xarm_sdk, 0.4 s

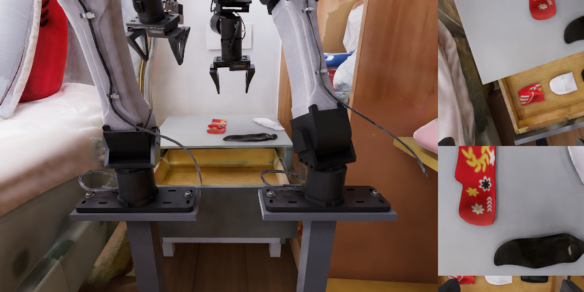R 404 -12 468, 18 -1 -98, 0 -100 1, 78. L 263 156 568, 40 -6 -92, -33 -94 -9, 91. Camera -409 -1 594, 93 4 -35, 3 -100 -3
right.set_servo_cartesian([403.9, -12.0, 468.3, 179.2, -10.3, -0.1])
right.set_gripper_position(725)
left.set_servo_cartesian([263.3, 156.3, 568.2, -174.6, -23.2, -21.6])
left.set_gripper_position(844)

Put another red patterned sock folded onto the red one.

right.set_servo_cartesian([433.9, 17.6, 427.5, 180.6, -5.4, -1.5])
right.set_gripper_position(723)
left.set_servo_cartesian([264.0, 181.4, 607.2, -177.9, -25.8, -10.4])
left.set_gripper_position(848)
